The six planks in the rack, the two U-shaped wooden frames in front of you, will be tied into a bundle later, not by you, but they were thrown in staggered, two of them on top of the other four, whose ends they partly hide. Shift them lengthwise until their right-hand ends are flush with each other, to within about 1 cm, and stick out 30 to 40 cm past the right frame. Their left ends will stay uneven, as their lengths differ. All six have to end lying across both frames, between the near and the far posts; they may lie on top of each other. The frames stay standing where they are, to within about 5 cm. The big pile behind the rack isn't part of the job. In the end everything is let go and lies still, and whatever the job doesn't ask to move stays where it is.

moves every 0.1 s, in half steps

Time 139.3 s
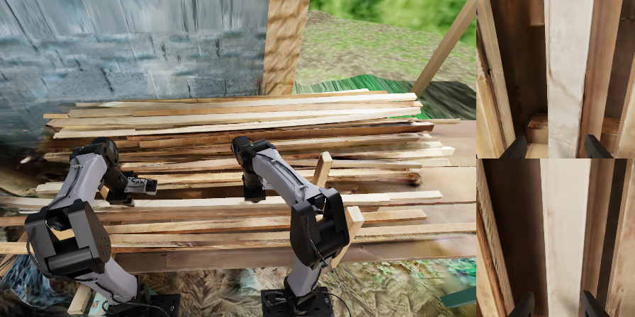C549 R516669361510598516505515401044 L410668357503600509501509400053

R500506502
hold
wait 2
R502514496492500498507 L500514498494504498500
R502526494488500497507 L500530494488506497500
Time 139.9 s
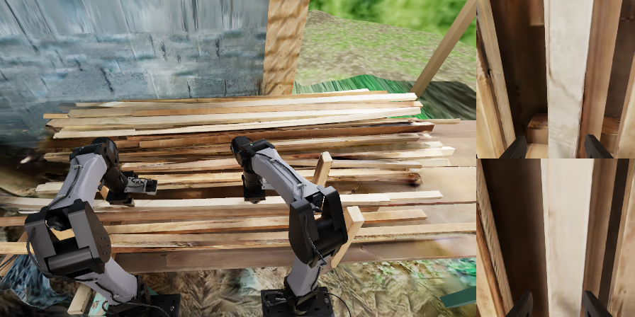C549 R516671361511598514505514401049 L410669357503600509501509400053

R502524494488500497500 L500528494488506497500
R502524492488500497500 L500538494486504497500
R502522492488500497500 L502536496486502497500
R502524492488500497500 L502536496486502495500
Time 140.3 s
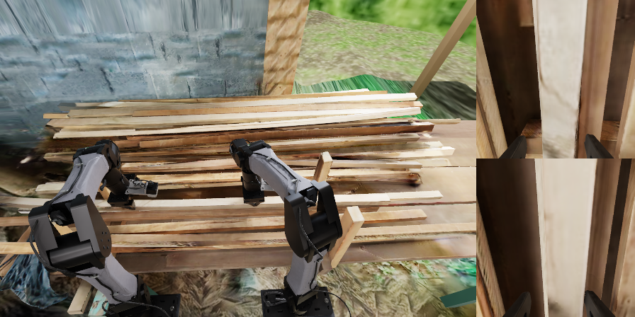C549 R516674361513599510505509401051 L410673356505600504500504400053

R502518492490500499500 L500530498490502497500
R502514492490500499500 L500526498490502497500
R502514492492500498500 L500524500492502497500
R502518492490500499500 L500526500490502497500
